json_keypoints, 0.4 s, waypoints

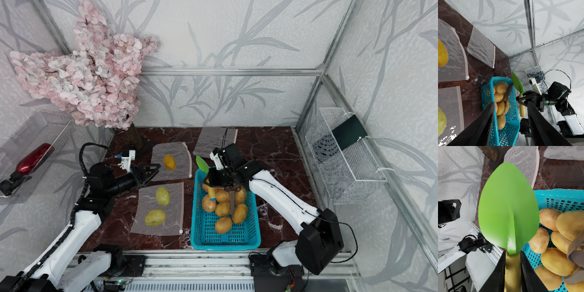R 261 -40 201, 21 64 -74, 27 -77 -58, 19. L 288 159 247, 62 -76 -21, -17 -38 91, 50. Camera -121 -78 894, 63 -1 -78, 0 -100 1
{"right": {"points": [236.0, -116.8, 290.2, 256.0, -25.3, 212.7, 266.6, -55.3, 189.9]}, "left": {"points": [214.2, 250.4, 272.1, 282.4, 145.9, 279.2, 294.3, 172.8, 215.8]}}

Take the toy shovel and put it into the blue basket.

{"right": {"points": [188.0, -103.4, 286.7, 213.3, -53.1, 179.9, 221.7, -77.4, 173.7]}, "left": {"points": [215.6, 250.5, 276.9, 282.9, 145.5, 283.7, 294.8, 172.3, 220.1]}}
